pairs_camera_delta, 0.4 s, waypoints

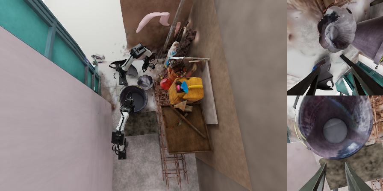R -140 121 1346, 5 -6 100, 98 18 -4, 44. L 16 -327 1591, -18 64 75, -30 69 -66, 73. Camera 1711, 0 -23 -97

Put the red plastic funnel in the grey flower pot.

R: position x=-10 y=+76 z=-100 rotation rx=+11.8 ry=+2.5 rz=+1.1 grip=+1 | L: position x=+113 y=+56 z=-89 rotation rx=+11.8 ry=+13.7 rz=-17.9 grip=-16
